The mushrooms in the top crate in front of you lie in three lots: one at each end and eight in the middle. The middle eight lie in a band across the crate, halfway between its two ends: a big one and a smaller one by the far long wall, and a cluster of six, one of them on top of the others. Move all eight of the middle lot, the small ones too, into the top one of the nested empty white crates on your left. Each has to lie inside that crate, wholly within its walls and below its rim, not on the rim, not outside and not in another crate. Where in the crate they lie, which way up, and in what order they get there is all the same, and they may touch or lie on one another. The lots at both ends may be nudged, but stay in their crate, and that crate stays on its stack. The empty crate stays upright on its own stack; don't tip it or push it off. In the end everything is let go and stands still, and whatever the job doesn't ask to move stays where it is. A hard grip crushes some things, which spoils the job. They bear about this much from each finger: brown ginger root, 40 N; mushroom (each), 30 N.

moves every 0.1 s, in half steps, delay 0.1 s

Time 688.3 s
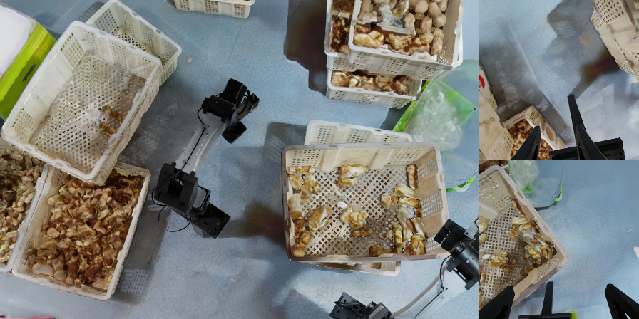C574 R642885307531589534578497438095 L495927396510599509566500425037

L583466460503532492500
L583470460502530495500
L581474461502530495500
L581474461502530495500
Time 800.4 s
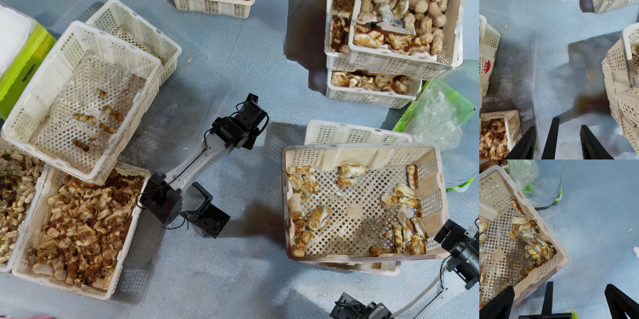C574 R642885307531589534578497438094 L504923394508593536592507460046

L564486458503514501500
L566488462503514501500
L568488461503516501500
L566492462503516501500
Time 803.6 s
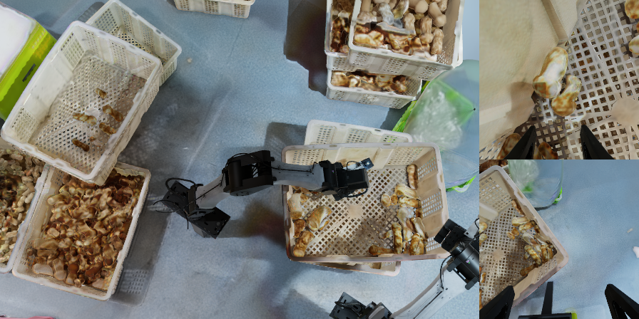C574 R642885307531589534578497438094 L580954366530591529549512414046

L491530486497506504500
L489524487497506504500
L491516486497506504500
L491512486497506504500
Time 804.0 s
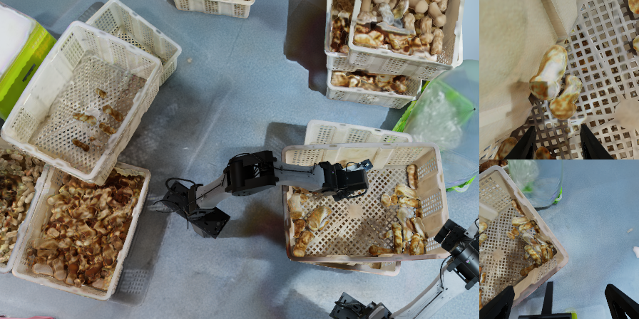C574 R642885307531589534578497438094 L580956366530591529549512414046

L491512486497506504500
L489512487498506505500
L490510489498506505500
L494506492497506504500
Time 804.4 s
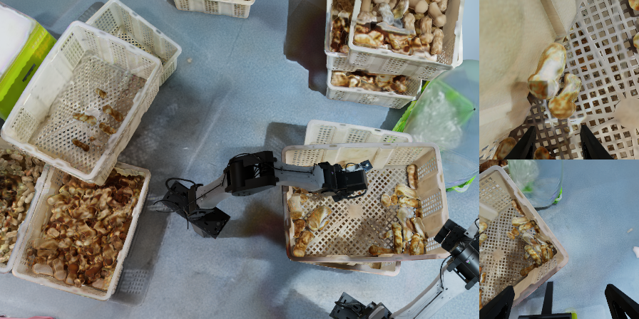C574 R642885307531589534578497438094 L579957365530591528548512413046

L496504495
L496502497
hold
hold
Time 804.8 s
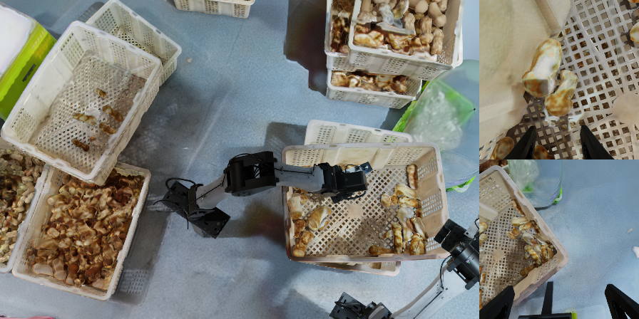C574 R642885307531589534578497438094 L579957364529592527546511412046

hold
L499504503500498500505
L502510504500498500505
L502512504
L504516505
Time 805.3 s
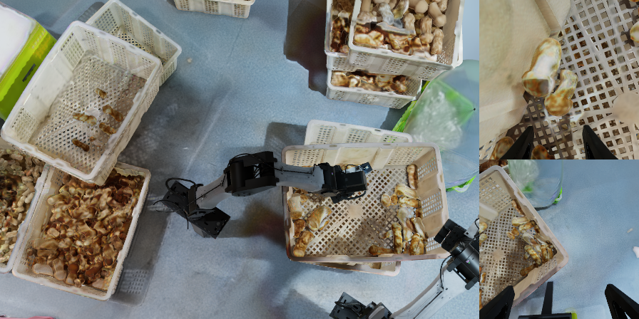C574 R642885307531589534578497438094 L579958364529592527546511412051

L507518505
L509516505
L510516506
L511514508
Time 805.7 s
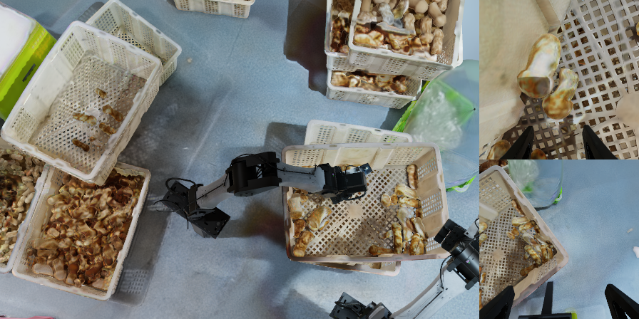C574 R642885307531589534578497438094 L579961364528592527546512412051

L510512506
L510514506
L511514508
L511514508
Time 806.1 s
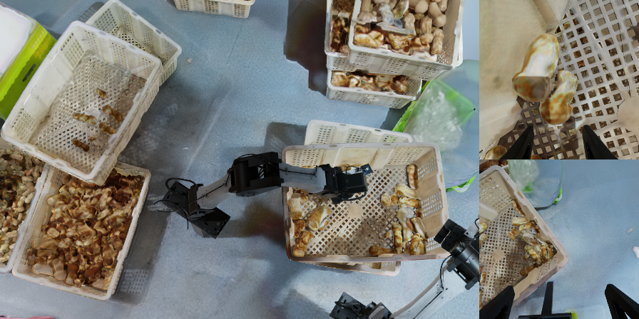C574 R642885307531589534578497438094 L580963364528592527546511412051

L511516510
L512514512
L512510512
L513510514
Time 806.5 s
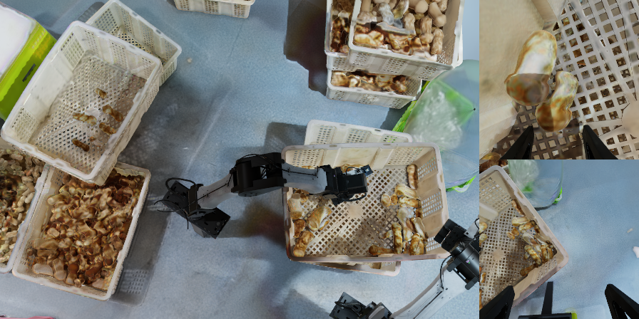C574 R642885307531589534578497438094 L580965364528592526545512412051

L515510513
L515508513
L515510513
L518508514
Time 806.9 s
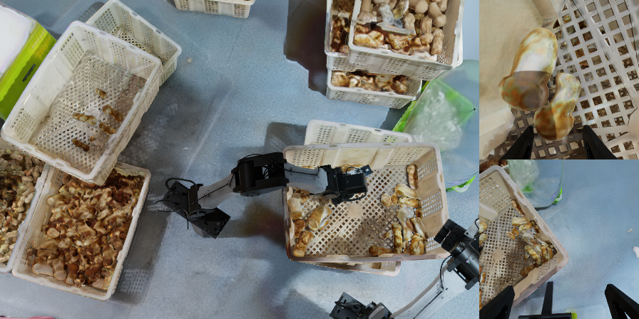C574 R642885307531589534578497438094 L580968365527593526545512412051

L518506514
L517502512
L516496510502498495500
L516492510501498493495
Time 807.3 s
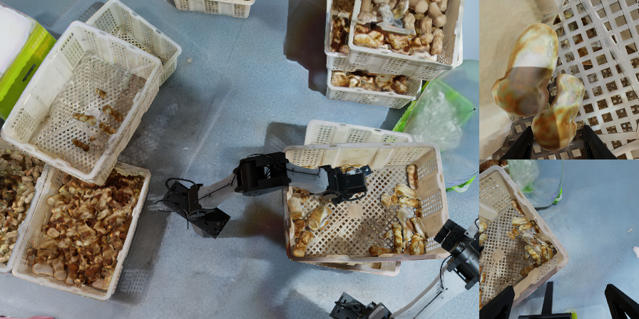C574 R642885307531589534578497438094 L580969365527593526545512412051

L516492510502498495495
L515492508502498495495
L512494506500498496495
L506496504
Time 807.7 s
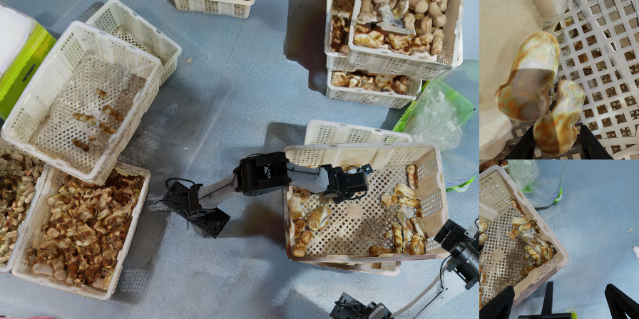C574 R642885307531589534578497438094 L582969366528592527546511412044

L504498503
hold
hold
hold
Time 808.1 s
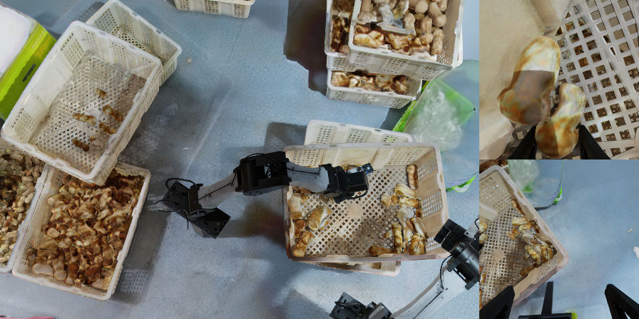C574 R642885307531589534578497438094 L582969366529592527546511412042

L500498500500500500495
L500498500500500500495
L499500498500500500495
L501498497
hold
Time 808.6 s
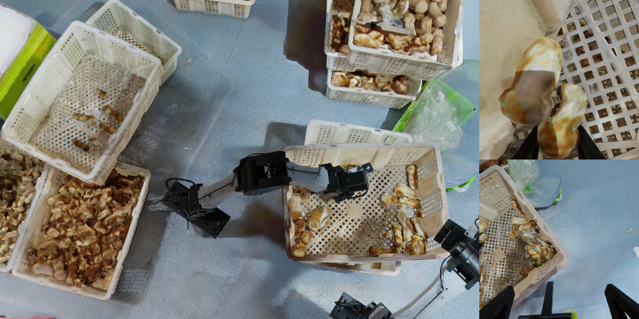C574 R642885307531589534578497438094 L582969367529592527546511412038

hold
L501500497500500500495
L499500498500500500508
hold
hold
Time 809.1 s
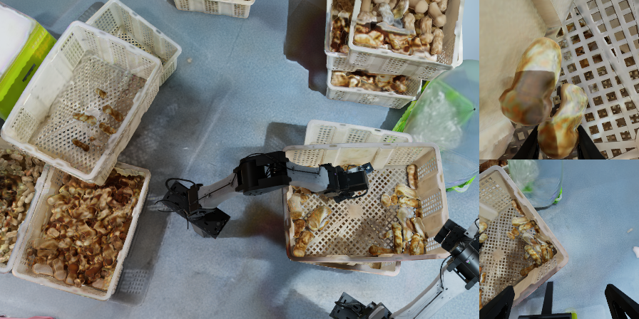C574 R642885307531589534578497438094 L582969367529592527546511412037

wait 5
L502486499
L506472499
L509444496
L511420495
L503400492
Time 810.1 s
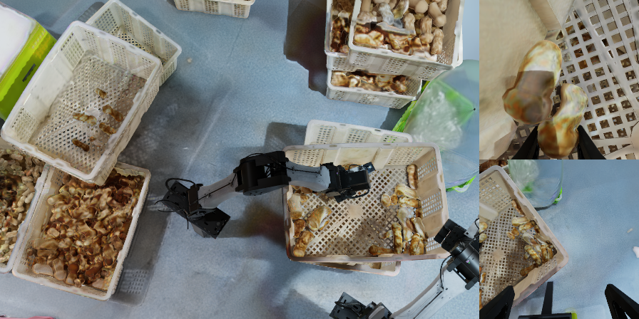C574 R642885307531589534578497438094 L583965366527592527546512412037

L491384491501496497500
L473376491500492496500
L465378492502490495500
L451386499503486496500
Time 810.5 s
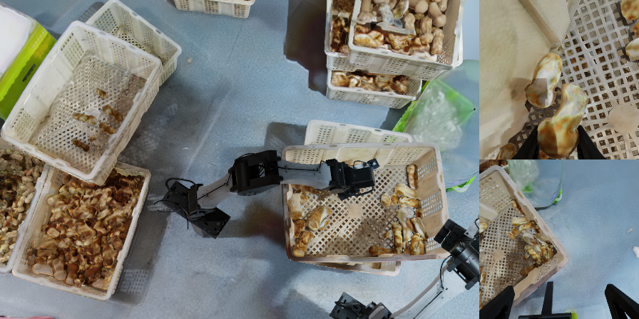C574 R642885307531589534578497438094 L582951365528592526547510413037

L444394503501482497500
L436400510501478497500
L433404517503476496500
L427408524503474496500
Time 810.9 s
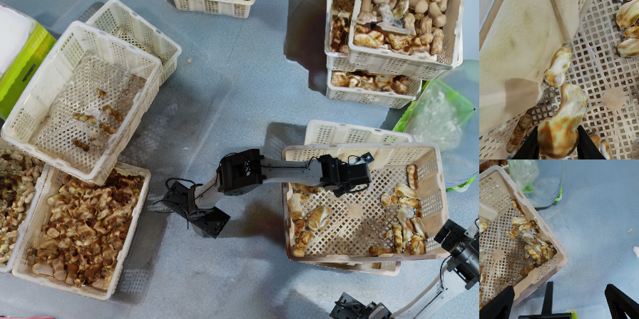C574 R642885307531589534578497438094 L576940365527592528553510416037

L421416529503474496500
L413426537502472499500
L408438544502472499500
L403448544503472501500
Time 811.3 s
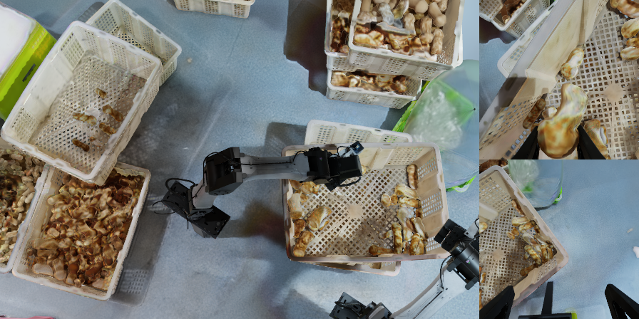C574 R642885307531589534578497438094 L567927369527591531562508422037

L401454543503472501500
L403458544503474501500
L402460545503474501500
L403464547503474501500
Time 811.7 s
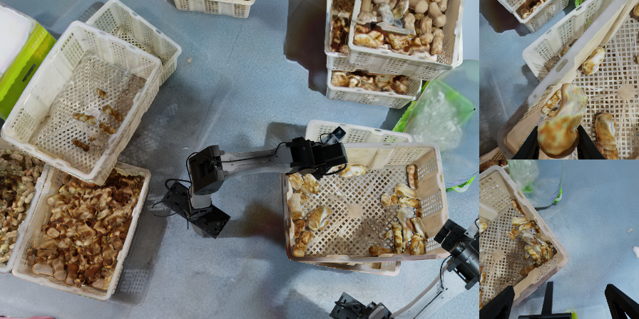C574 R642885307531589534578497438094 L554919376524591534572506431037

L402468545503474501500
L402474545503474501500
L399480544503476501500
L399484544503476501500
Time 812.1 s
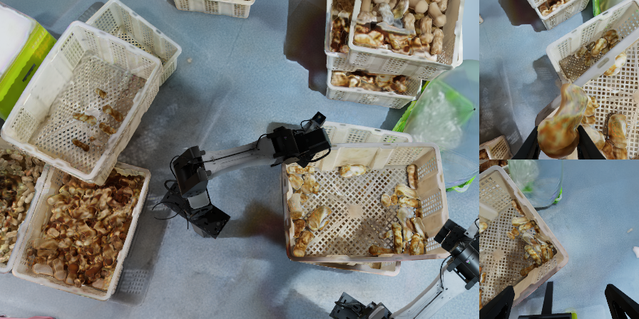C574 R642885307531589534578497438094 L541915384521591537581506441037

L401488543503476501500
L404492539503478501500
L405498539503480501500
L406500536501482502500
